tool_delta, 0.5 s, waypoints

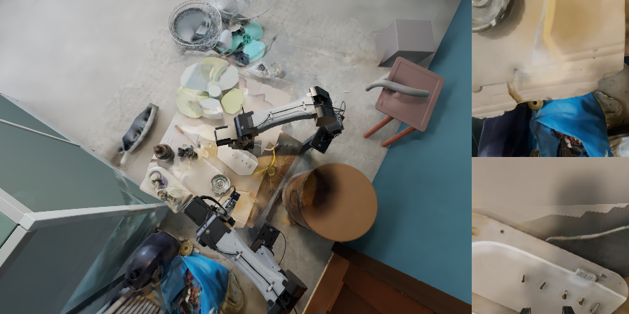R 18 894 205, -3 100 -2, 99 3 -10, 22. L -60 821 -92, 0 100 -1, 83 -1 -55, 16. Camera 974, 0 99 17, 100 0 0

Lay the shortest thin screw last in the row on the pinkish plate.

R620564483506508419501 L500500500500500500501
